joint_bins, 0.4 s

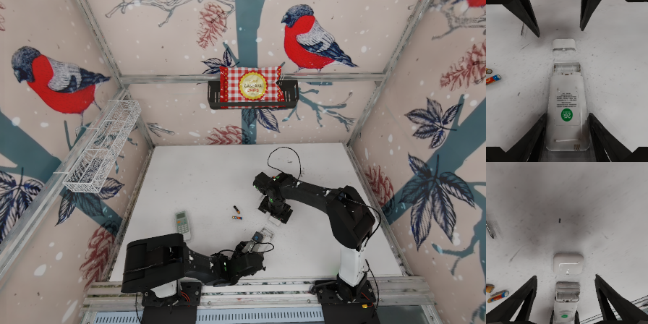R joints 41 113 81 -60 4 74, 275 -83 45, 2 -7 -100, -55 -83 5, 80. L joints -78 91 24 19 -29 -28, 145 5 16, 59 -48 -65, -63 -78 0, 58. Camera -117 55 875, 64 -1 -77, -1 -100 0

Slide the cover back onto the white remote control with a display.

126 129 121 134 126 130 219 128 128 128 128 128 128 156
